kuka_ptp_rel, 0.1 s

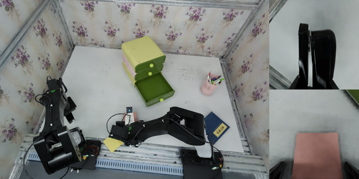R joints 84 119 66 -23 43 69, 158 72 13, 71 11 -70, 15 -99 0, 96. L joints 29 57 36 -54 -4 -15, 159 407 85, 20 20 -96, 70 -71 0, 40. Camera -196 28 875, 56 3 -83, 9 -100 2

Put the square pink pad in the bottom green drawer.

R: PTP_REL {A1 0.04, A2 0.00, A3 0.00, A4 -0.04, A5 0.01, A6 0.06}
R: GRIP(96.2)
L: PTP_REL {A1 -0.02, A2 0.14, A3 -0.10, A4 -0.02, A5 0.00, A6 -0.02}
L: GRIP(0.0)
